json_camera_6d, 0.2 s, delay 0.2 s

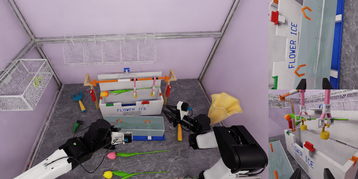R 171 105 740, -81 -49 32, 58 -61 54, 35. L -74 208 672, 48 0 88, 8 100 -4, 26. Camera 809, -1 -67 -74
{"right": {"position": [0.171, 0.105, 0.740], "rotation": [0.065, -0.623, -0.780, 0.581, -0.611, 0.537], "gripper": 0.035}, "left": {"position": [-0.074, 0.208, 0.672], "rotation": [0.874, -0.093, -0.477, 0.084, 0.996, -0.040], "gripper": 0.026}}

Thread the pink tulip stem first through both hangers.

{"right": {"position": [0.171, 0.105, 0.739], "rotation": [0.065, -0.623, -0.779, 0.581, -0.611, 0.538], "gripper": 0.036}, "left": {"position": [-0.058, 0.269, 0.675], "rotation": [0.884, -0.272, -0.381, 0.086, 0.894, -0.439], "gripper": 0.026}}
